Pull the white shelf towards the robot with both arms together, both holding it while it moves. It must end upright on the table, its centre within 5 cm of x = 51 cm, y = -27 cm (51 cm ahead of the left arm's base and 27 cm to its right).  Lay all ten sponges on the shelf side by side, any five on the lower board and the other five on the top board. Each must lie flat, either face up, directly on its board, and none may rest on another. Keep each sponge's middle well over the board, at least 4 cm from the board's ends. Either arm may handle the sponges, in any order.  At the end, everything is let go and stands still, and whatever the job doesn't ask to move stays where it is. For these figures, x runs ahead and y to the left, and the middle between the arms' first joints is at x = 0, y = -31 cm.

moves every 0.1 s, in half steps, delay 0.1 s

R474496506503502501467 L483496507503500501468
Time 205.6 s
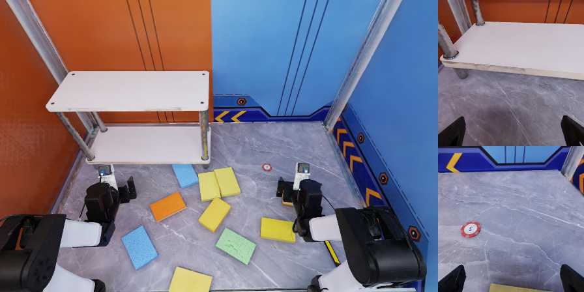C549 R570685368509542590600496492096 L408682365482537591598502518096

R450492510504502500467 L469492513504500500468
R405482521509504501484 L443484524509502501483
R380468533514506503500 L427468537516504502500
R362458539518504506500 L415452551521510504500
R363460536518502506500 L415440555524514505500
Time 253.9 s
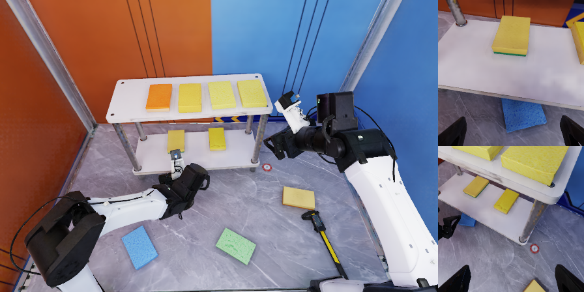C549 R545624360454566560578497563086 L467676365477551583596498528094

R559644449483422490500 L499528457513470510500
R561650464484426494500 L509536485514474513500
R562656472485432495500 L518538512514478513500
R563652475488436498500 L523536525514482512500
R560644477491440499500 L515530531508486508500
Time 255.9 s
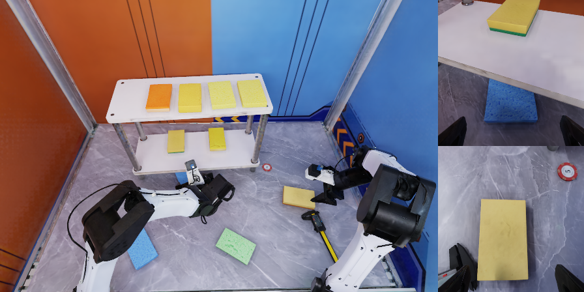C549 R584687357443581516519495598086 L473688369461548579590500544094

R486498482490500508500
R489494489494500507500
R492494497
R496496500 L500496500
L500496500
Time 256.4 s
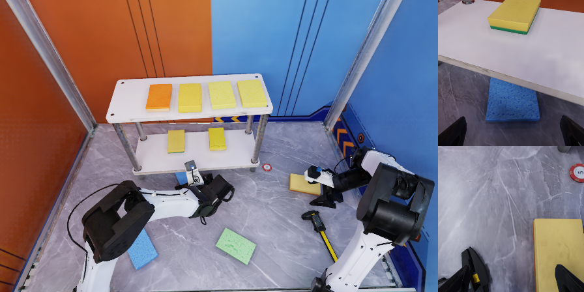C549 R582687354440579511519500598086 L473689369461548579590501544094

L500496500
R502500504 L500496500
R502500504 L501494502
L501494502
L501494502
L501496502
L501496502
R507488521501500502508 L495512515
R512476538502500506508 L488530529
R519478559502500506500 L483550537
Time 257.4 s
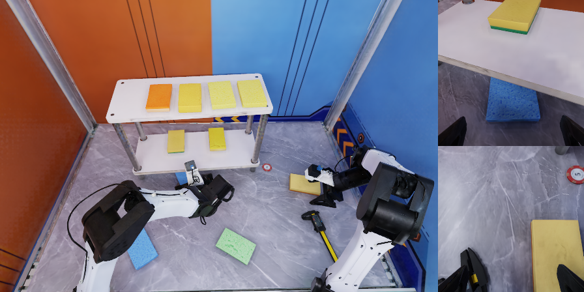C549 R584685358440579513519499598094 L473689370461548579590500544094

R517488560 L480572541502500499500
R511520552496500502500 L488576533
R504548542495502498500 L496566528
R487566527493502499500 L504538520
R480572526 L506522515
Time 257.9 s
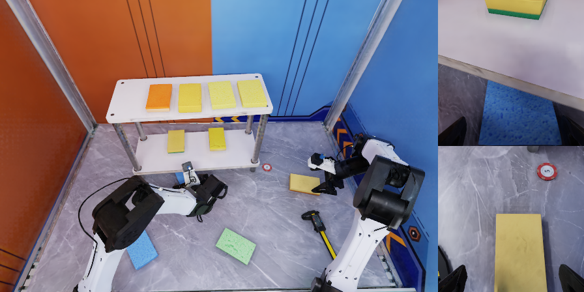C549 R587690368439578513519499598094 L469699375460548578590501545094

R483564520 L504514509
R484558513 L502516506
R490540508 L500518504
R497524508 L500518504
R498514505 L499518503
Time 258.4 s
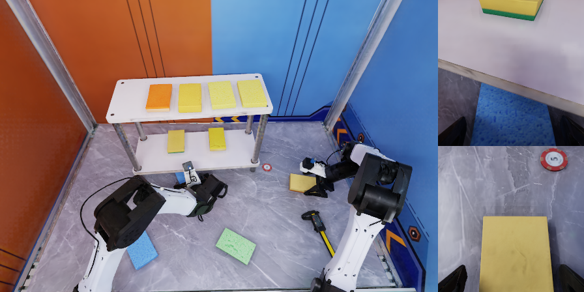C549 R584698371439578513519499598094 L470699376461547579590499544094

R496512502 L498512501
R496510500 L498504501
R495510498
R497508497
R499506498
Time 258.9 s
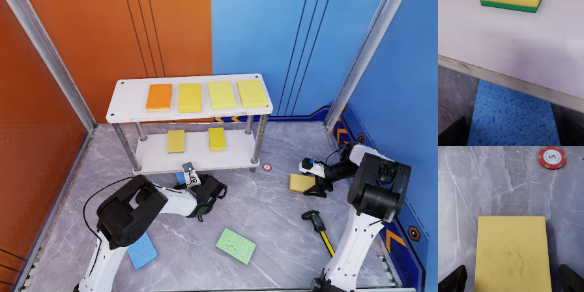C549 R584699371439578513520499598094 L469701377461547579590500544094

hold
hold
hold
hold
R501502497499498498460 L500500500501500502460
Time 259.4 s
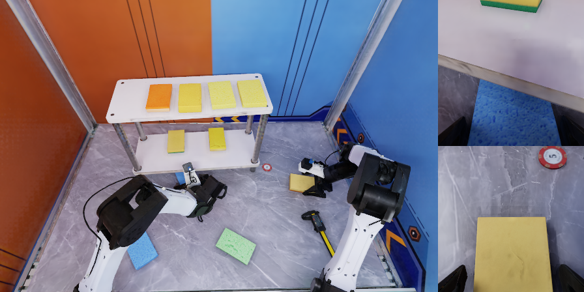C549 R584699371440579514520499598094 L469701376461547579590500544094

R501502497499498498460 L500500500500500500460
R499502498499498498460 L500500500500500500460
R499500498499500498460 L500500500500500500460
R499500498500500500460 L500500500500500500460
R500500500500500500460 L500500500500500500460
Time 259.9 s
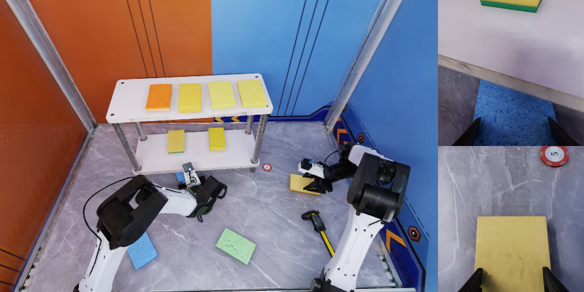C549 R584700371440579513520499598056 L469701376461547579590500544062

R501498502502500499460
hold
R496488502 L510498476
R491478499 L517494454
R473466498501504502490 L532488411
R457452496502508504490 L546480372
R430432495504512505490 L552466346
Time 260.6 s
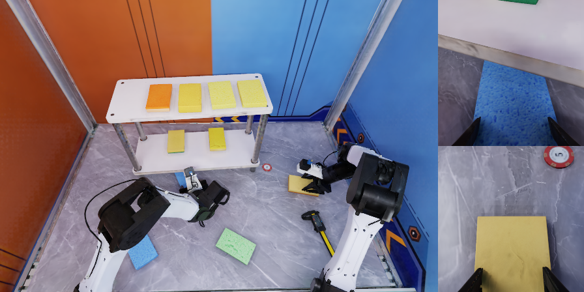C549 R582700370440579511520501598056 L472701370461546580590500544062

R412418498509516507490 L544462336496496500490
R398408504512520508490 L522440345496490502490
R393406513514524512490 L508420360497486499490
R391408515514528513490 L491392391499486498490
R391410515515530515490 L477372414497486499490
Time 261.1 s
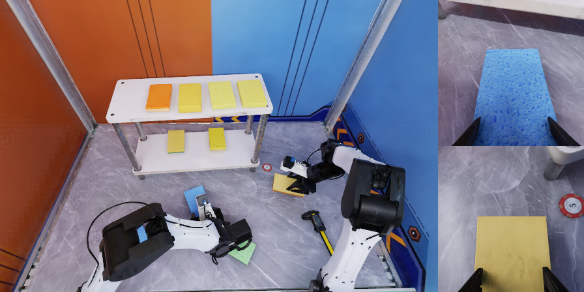C549 R560688365440579515527502596055 L486695338466550579592499540062

R391410514513530516490 L454360452493488499490
R389408519514530518490 L440354482489490500490
R388410523516532517490 L426344505490494502490
R389414525515536515490 L420334521489496505490
R391418531515540515490 L416328522493504509490
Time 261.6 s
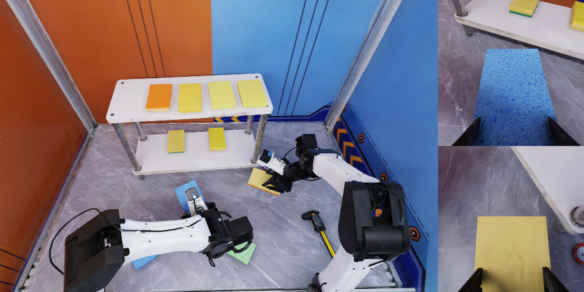C549 R536678362439575523539503592055 L478668336464555576588494546062

R391418540517546515490 L416326516495510513490
R391420550520552516490 L416328507499514518490
R392422558521558515490 L417326504501516519490
R394426573524564516490 L416328503507518521490
R397426585527572517490 L413326500511520521490
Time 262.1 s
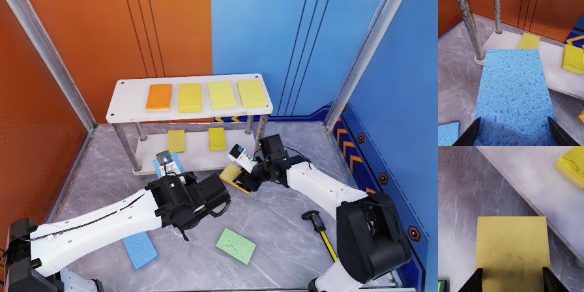C549 R512672362445575537558503581055 L465636341468553578591493541062

R405432603527576519490 L414322497516522522490
R410438616530580520490 L413318495518522523490
R423448621529582518490 L413318500523522523490
R429452621529582518490 L413322504525522522490
R433454619527580517490 L415336520523524519490
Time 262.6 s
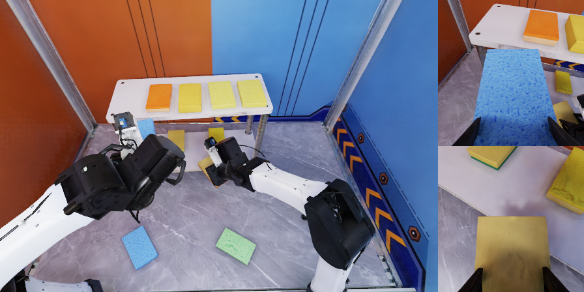C549 R492674374465573559584497554056 L449604342474542587595497530062

R437460613524576516490 L422348535521528515490
R452470596516568513490 L440390553515530511490
R466484579508560510490 L463426566511534506490
R483494563503550507490 L486474584505534502490
R491498551498540505490 L496502599504534498490
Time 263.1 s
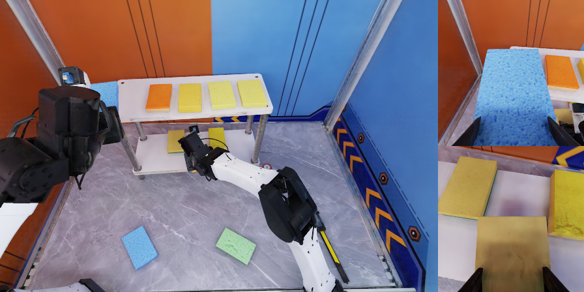C549 R479676390487570570598497521056 L431589353477537590597502524062

R499502539493530503490 L511534613500532496490
R501504532491522504490 L517560619498530494490
R505502526493516503490 L523562612499526492490
R505502522493512503490 L523552601502520490490
R505500522493508503490 L520530583509516490490
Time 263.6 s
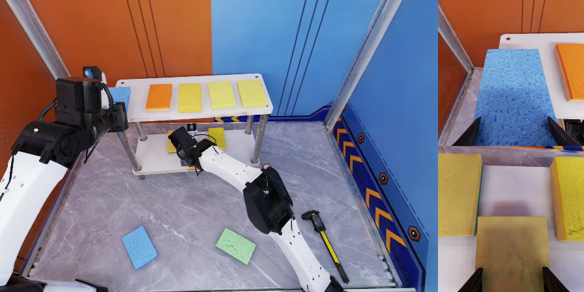C549 R478682393496577564599496511056 L428609374486550586599504513062

R504496524493506505490 L516514569511512491490
R505490522499506507490 L513500555514510492490
R504488520500504506490 L512502545510508493490
R503486518505504507490 L512500529509508496490
R501484519505504507490 L510496518507506497490
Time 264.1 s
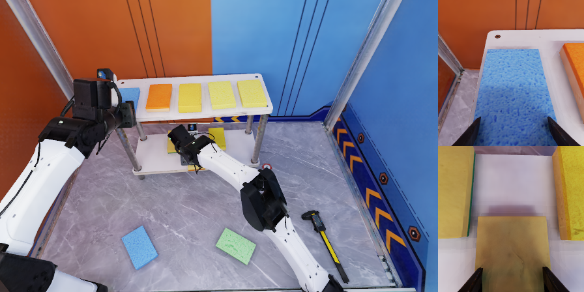C549 R478683394497580560599496510056 L429614384490549587599501511062

R500484520505504507490 L510494509506506498490
R500484520505504507490 L509492507503506497490
R500486520507504506490 L509492507503504497490
R500488515507502506490 L509492507503504497490
R498488510506502504490 L509492505504504498490
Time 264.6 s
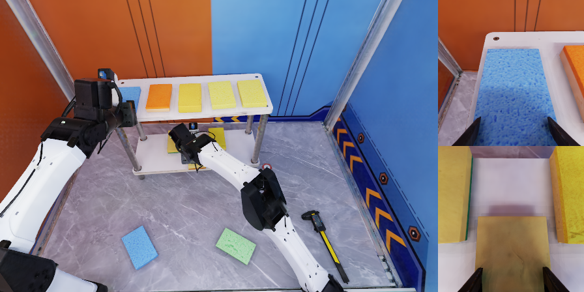C549 R479683395497580560600497508056 L429614385491548587599501510062

R494490507506500504490 L508492503
R493492505 L507492501
R495492504 L504492500
R498492501 L503492501
R499494498 L503492501
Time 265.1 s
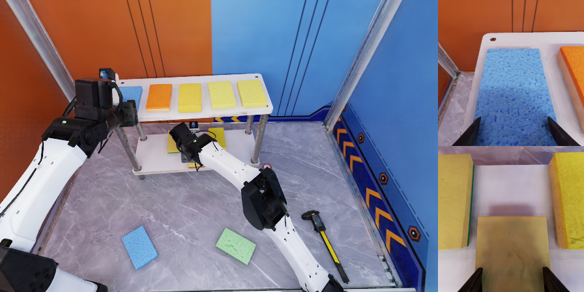C549 R478682396496579562600499508056 L430614385492548587600500508062

R501494497 L500492500
R499490498 L500492500
R500488500 L498492501
R502488499 L498492501
R502488499 L498492501
R502488499 L498492501
R502488499 L500494500
R503488501 L498494501
R501488502 L498494501
R500488500 L498494501
R500488500 L500496500
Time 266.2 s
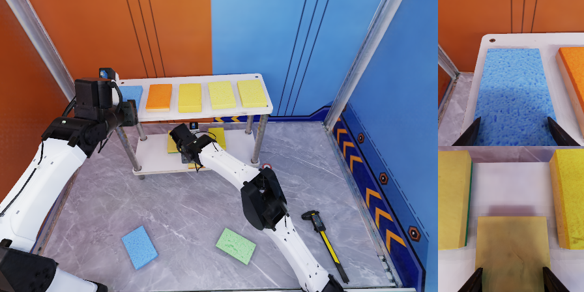C549 R478683396496579562600499508056 L430614385493547588600500508062

R500490500
R500492500
hold
hold
hold
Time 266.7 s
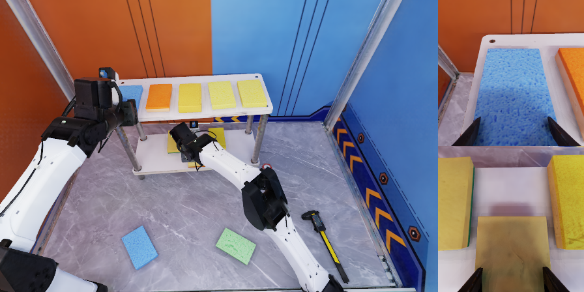C549 R478682396496578562600499508056 L430614385493547588600500508062

R500502500497500499539 L500498500500500500529
R500502500497500499539 L500498500500500500529
R500500500498500501531 L500498500500500500525
R500510500
R501504493504500498500 L500482489502500499500
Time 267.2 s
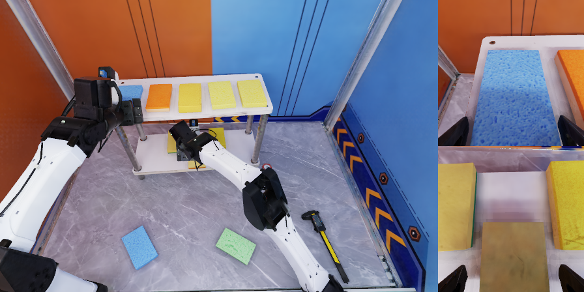C549 R478680396495578563600500508093 L430613386493547588600500508090

R501494487511500500500 L500464480504500500500
R504472472520500500500 L501458461
R495438467533498506500 L500466439503498501500
R491418443535490511500 L503492410496490502500
R494418424532484515500 L502516391491482499500
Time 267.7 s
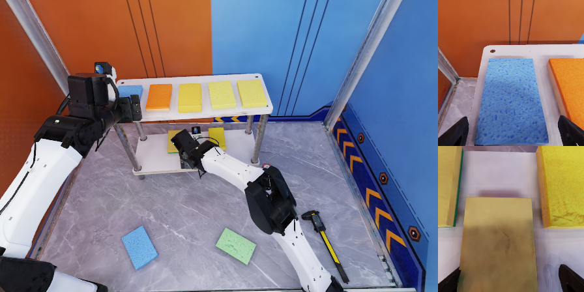C549 R482680388498575566599495509093 L432606381494542591600499507090

R506436400523476514500 L502564376481470497500
R513452386516472513500 L497600369472460496500
R516466372508468510500 L492628369468454496500
R512474365504464509500 L485634367466448497500
R512480358499460509500 L479638368466446497500
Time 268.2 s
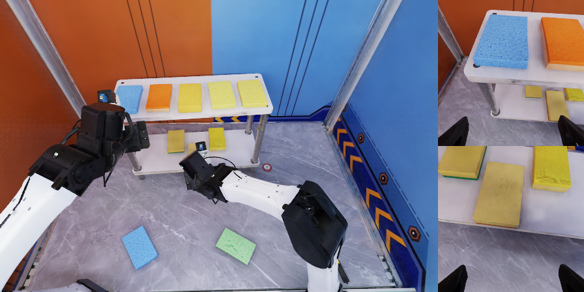C549 R489672364487571569597495523093 L438616360486550585598497518090

R514488353496458506500 L476636367468446496500
R520496353493456505500 L472640366469450498500
R526504350490456502500 L472640366471454499500
R538516349488454498500 L471638369473458498500
R549524349487454495500 L472636371474460500500
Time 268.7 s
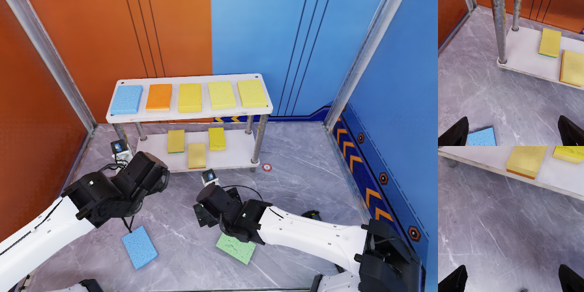C549 R496668331466571561587499549093 L444644335474568568592495540090

R568540357485450491500 L471632375476464499500
R582550366486448487500 L474632376476468499500
R594564399487450486500 L474628383476472499500
R596572425487450484500 L477624388476476499500
R592578450489454483500 L476612402477476501500
